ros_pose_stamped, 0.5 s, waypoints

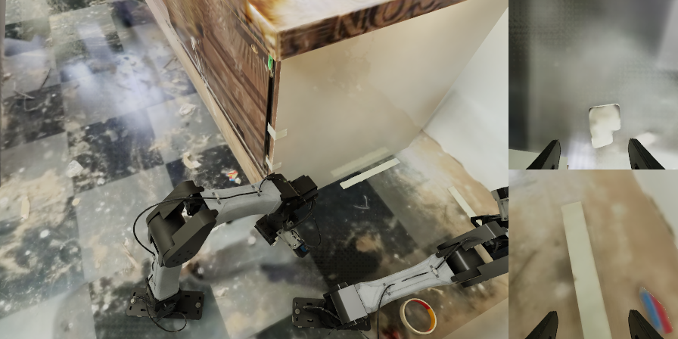R 283 -703 36, 64 6 -77, 14 -99 4, 62. L 204 -70 46, 2 -1 -100, -67 74 -2, 59. Camera -116 -29 857, 55 4 -83, 6 -100 0
right_pose: {position: {x: 0.2830, y: -0.7026, z: 0.0363}, orientation: {x: -0.937, y: -0.071, z: -0.342, w: 0.004}}
right_gripper: {position: 0.0618}
left_pose: {position: {x: 0.2041, y: -0.0695, z: 0.0460}, orientation: {x: -0.361, y: 0.933, z: -0.007, w: 0.006}}
left_gripper: {position: 0.0592}

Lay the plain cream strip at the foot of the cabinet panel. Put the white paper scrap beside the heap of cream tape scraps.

right_pose: {position: {x: 0.2828, y: -0.6979, z: 0.0076}, orientation: {x: -0.940, y: -0.067, z: -0.335, w: 0.017}}
right_gripper: {position: 0.0622}
left_pose: {position: {x: 0.1948, y: -0.0608, z: 0.0173}, orientation: {x: -0.376, y: 0.926, z: 0.013, w: 0.001}}
left_gripper: {position: 0.0598}
